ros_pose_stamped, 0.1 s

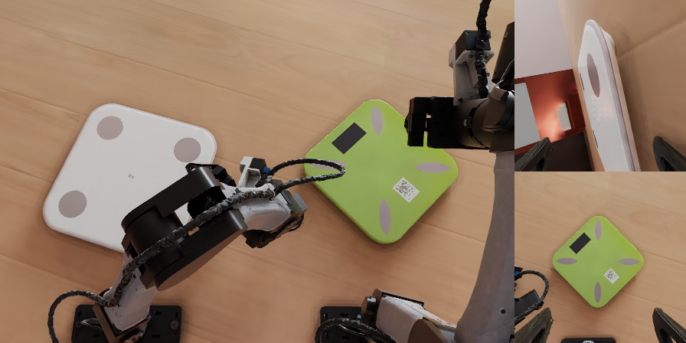R 272 -278 303, 45 -1 -89, -2 -100 0, 93. L 268 106 52, 62 70 -34, -28 -21 -94, 93. Camera -13 -12 849, 36 0 -93, 1 -100 0
right_pose: {position: {x: 0.2719, y: -0.2785, z: 0.3034}, orientation: {x: 0.973, y: -0.007, z: 0.233, w: 0.003}}
right_gripper: {position: 0.0932}
left_pose: {position: {x: 0.2684, y: 0.1065, z: 0.0520}, orientation: {x: -0.755, y: 0.317, z: -0.185, w: 0.544}}
left_gripper: {position: 0.0932}

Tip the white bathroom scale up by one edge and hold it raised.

left_pose: {position: {x: 0.2812, y: 0.1130, z: 0.0541}, orientation: {x: -0.766, y: 0.305, z: -0.205, w: 0.528}}
